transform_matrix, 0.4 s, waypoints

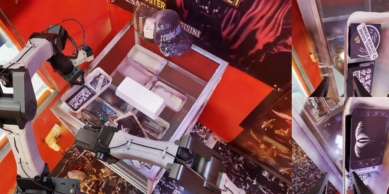R 155 69 41, 25 -9 -96, 53 -82 21, 39. L 403 273 44, 0 -27 -96, -62 -75 21, 40. Camera -45 -27 938, 41 4 -91, 9 -100 0
right matrix: 0.811 0.529 0.250 0.155 0.564 -0.821 -0.091 0.069 0.157 0.215 -0.964 0.041; gripper: 0.039
left matrix: 0.782 -0.623 -0.005 0.403 -0.601 -0.752 -0.270 0.273 0.165 0.214 -0.963 0.044; gripper: 0.040

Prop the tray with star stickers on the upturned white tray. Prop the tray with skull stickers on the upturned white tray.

right matrix: 0.802 0.543 0.249 0.157 0.578 -0.810 -0.095 0.067 0.150 0.220 -0.964 0.042; gripper: 0.035
left matrix: 0.789 -0.615 -0.019 0.400 -0.597 -0.758 -0.263 0.267 0.147 0.219 -0.964 0.041; gripper: 0.035
